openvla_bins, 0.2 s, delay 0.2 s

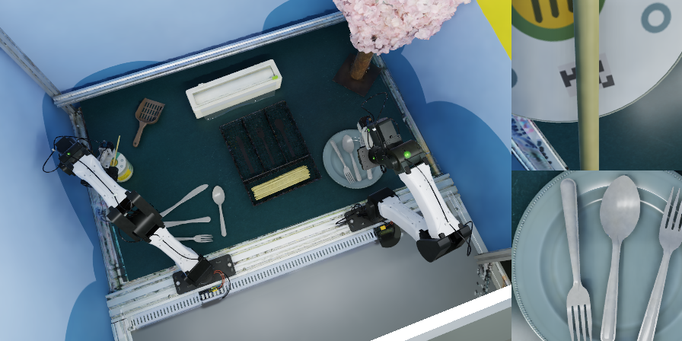R 341 -52 1247, -12 -7 99, 94 -32 9, 23. L -475 44 1302, 2 32 95, 100 8 -5, 4. Camera 1364, 0 -30 -95

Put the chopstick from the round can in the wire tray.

128 128 128 128 128 128 63 128 128 128 128 128 128 0
